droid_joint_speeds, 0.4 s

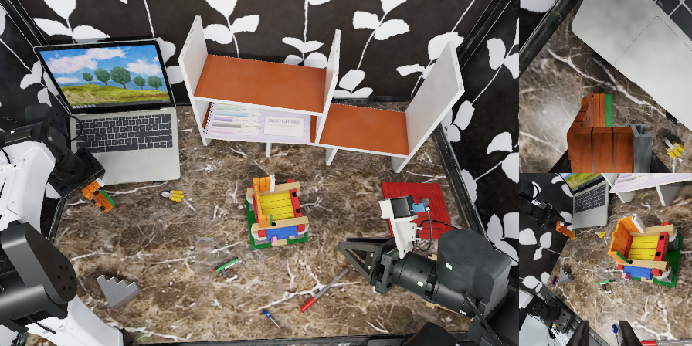R joints 36 37 48 -40 -15 36, 176 -124 277, 55 70 -47, 38 -70 -61, 26. L joints 17 109 95 -63 -3 -25, 391 436 136, 20 10 -97, 68 -73 6, 51. Camera 22 40 818, 49 -2 -87, -3 -100 1

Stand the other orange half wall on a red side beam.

[-0.17, 0.40, 0.25, -0.16, -0.55, -1.59, 0.73, -0.41, -0.65, -0.44, 0.17, 0.57, 0.84, 0.62]
